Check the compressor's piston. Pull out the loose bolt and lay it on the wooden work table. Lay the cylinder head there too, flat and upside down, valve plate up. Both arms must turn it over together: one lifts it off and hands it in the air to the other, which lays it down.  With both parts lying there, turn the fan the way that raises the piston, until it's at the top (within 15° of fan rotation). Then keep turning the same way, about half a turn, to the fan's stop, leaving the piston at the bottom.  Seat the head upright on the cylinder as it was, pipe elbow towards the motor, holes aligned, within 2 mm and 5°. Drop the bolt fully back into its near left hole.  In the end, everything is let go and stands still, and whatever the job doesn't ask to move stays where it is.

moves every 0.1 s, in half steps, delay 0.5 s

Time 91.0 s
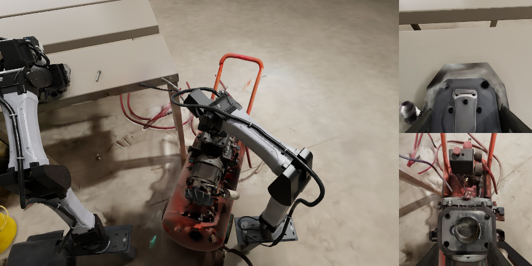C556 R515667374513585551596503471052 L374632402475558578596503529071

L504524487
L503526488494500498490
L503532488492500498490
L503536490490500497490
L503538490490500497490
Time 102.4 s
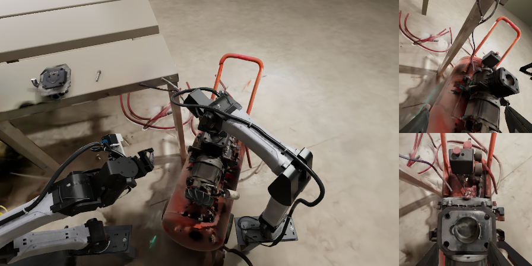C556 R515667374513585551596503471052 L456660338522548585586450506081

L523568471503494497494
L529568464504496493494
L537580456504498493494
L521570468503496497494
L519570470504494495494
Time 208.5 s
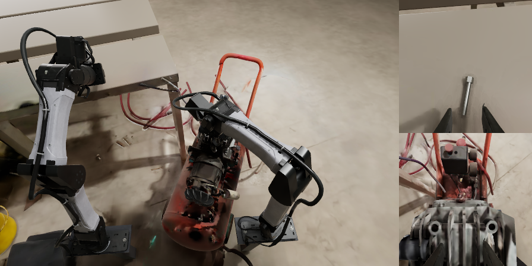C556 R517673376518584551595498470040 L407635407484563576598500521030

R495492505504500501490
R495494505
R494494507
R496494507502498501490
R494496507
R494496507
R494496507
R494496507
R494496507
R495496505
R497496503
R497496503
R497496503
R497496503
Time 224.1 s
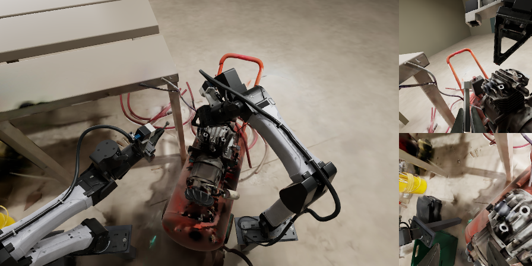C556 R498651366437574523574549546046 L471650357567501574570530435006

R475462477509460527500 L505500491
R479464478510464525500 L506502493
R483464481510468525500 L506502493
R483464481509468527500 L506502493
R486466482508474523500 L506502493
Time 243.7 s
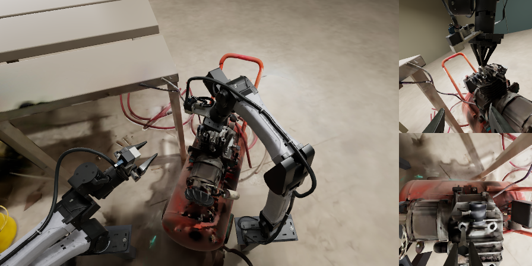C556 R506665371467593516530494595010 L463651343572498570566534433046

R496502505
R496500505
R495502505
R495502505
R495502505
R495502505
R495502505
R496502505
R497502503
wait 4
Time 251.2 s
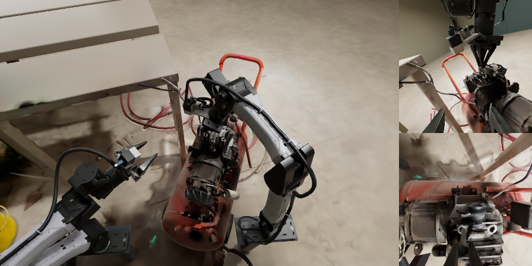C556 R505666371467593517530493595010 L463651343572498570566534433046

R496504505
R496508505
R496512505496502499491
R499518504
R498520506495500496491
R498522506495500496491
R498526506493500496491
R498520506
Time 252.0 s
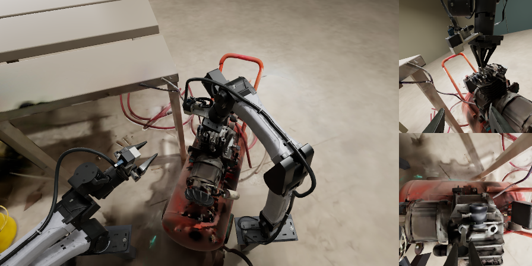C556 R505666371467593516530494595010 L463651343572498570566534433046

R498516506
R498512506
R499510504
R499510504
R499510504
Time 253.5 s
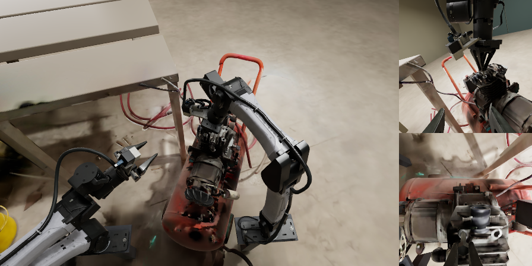C556 R505669371470594513530497595010 L463651343572498570566534433046

R499500502502500501514
R501500502502500501511
hold
hold
hold
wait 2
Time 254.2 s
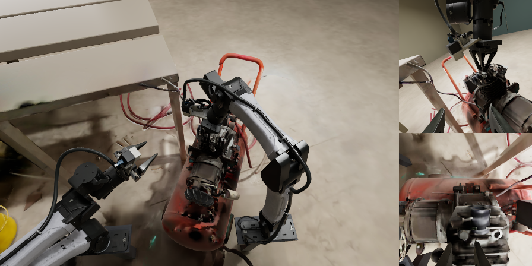C556 R505669371470594513530497595023 L463651343572498570566534433046

hold
hold
hold
hold
hold
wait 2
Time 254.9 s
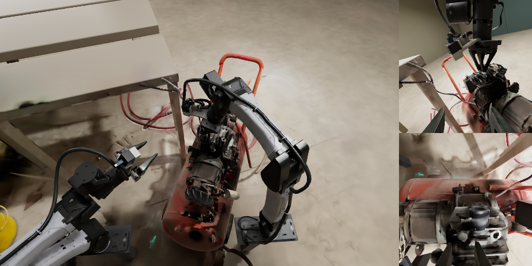C556 R504669372469594513530497595023 L463651343572498570566534433046

R503478497505500504500
R506458493509500507500
R516428486512500508514
R524404480516500511514
R528394483518498511516
R530396483516500511510
R521430491510500509505
R509460498506500508500
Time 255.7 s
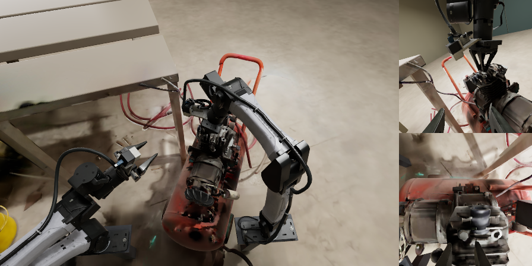C556 R505668370469594513530496595030 L463651343572498570566534433046

R502480499
R501484498
R501484496
R501484496
R501484496
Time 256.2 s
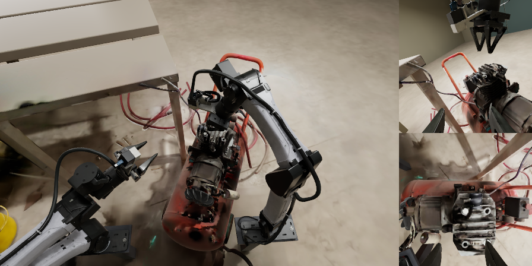C556 R510653368466592520530491595045 L463651343572498570566534433046

R501484496
R501484496
R501484498
R501486498
R501492498
R501496498
R500496500
R500496500
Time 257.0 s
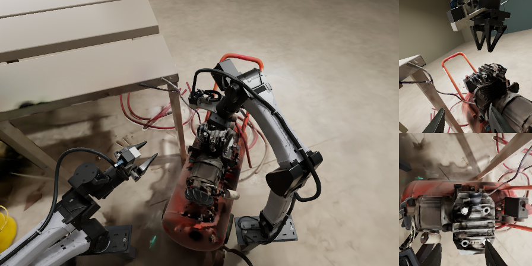C556 R510652367464591520530491595045 L463651343572498570566534433046

R500496500
R500496500
R500496500
R500496500
hold
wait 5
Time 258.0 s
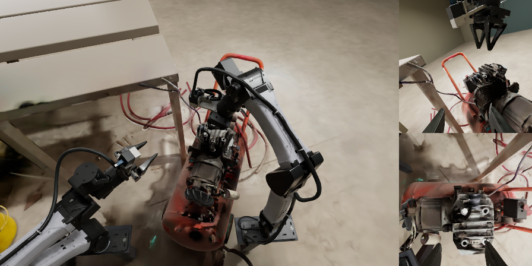C556 R510652367464591520530491595045 L463651343572498570566534433046

hold
hold
hold
hold
hold
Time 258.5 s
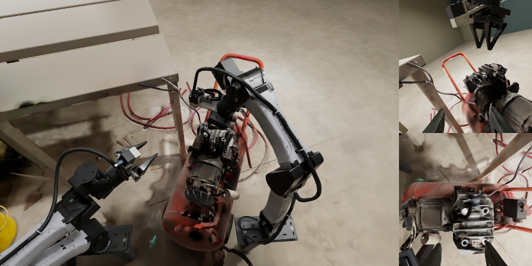C556 R510651367463591520530491595045 L463651343572498570566534433046

hold
hold
hold
hold
hold
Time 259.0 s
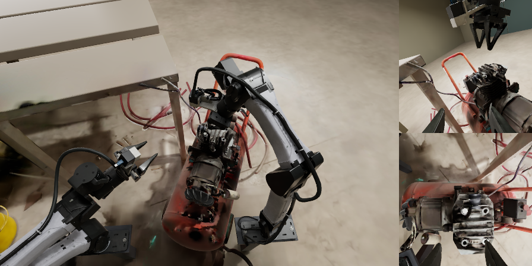C556 R510651367463591520530491595045 L463651343572498570566534433046

done
